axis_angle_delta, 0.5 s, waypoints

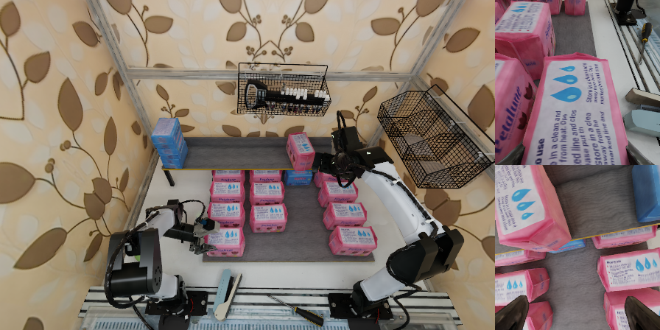R 394 -213 253, 56 5 -83, -15 -98 -16, 92. L 187 182 91, 0 -87 -50, -100 -1 1, 68. Camera -123 69 882, 64 1 -77, 1 -100 0

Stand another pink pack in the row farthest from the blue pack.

right position: 0.0 0.0 0.0; gripper: 9.2
left position: 0.2 -0.1 0.3; rotation: -0.61 -0.64 0.46 1.0; gripper: 2.6
